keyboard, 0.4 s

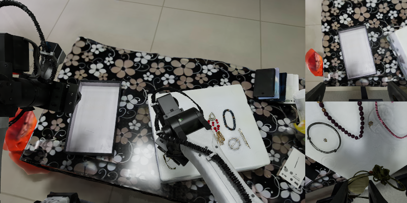R 63 663 160, -2 100 1, 76 2 -65, 31. L -239 489 272, 10 87 48, 97 2 -23, 94. Camera 812, 0 89 45, 100 0 0

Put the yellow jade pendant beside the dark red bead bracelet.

R> d12 f8 w17 e7 x5
